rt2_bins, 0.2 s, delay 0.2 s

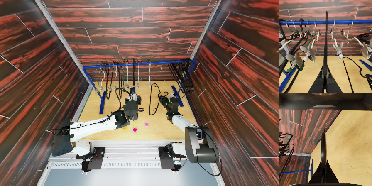R 406 -259 162, 92 26 -29, -12 -51 -85, 4. L 329 -19 336, 100 4 -1, 4 -100 -2, 2. Camera -47 -63 796, 62 0 -79, -1 -100 0

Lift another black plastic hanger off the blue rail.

0 128 128 128 128 128 128 255 128 128 127 128 128 128 255
